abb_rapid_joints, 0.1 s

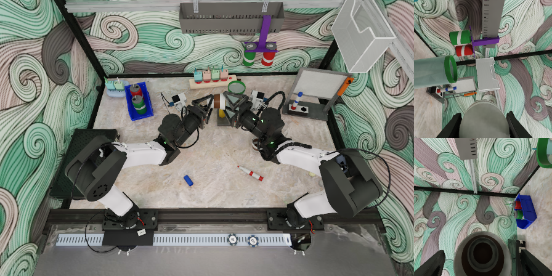R joints 30 82 36 50 -15 87, 351 -52 264, 70 71 7, 10 0 -100, 83. L joints -41 91 39 61 0 -84, 353 2 263, 75 -64 14, -17 1 99, 49. Camera -157 2 876, 51 2 -86, 0 -100 -2
T_ROB_R: MoveAbsJ [29.6,82.0,35.7,49.9,-14.9,86.9], vmax, fine, tool0;
T_ROB_R: g_MoveTo 82.9;
T_ROB_L: MoveAbsJ [-41.0,91.5,39.2,60.6,-0.4,-83.8], vmax, fine, tool0;
T_ROB_L: g_MoveTo 48.6;

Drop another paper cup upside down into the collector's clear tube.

T_ROB_R: MoveAbsJ [28.6,79.7,33.6,48.5,-16.7,86.4], vmax, fine, tool0;
T_ROB_R: g_MoveTo 83.4;
T_ROB_L: g_MoveTo 45.5;
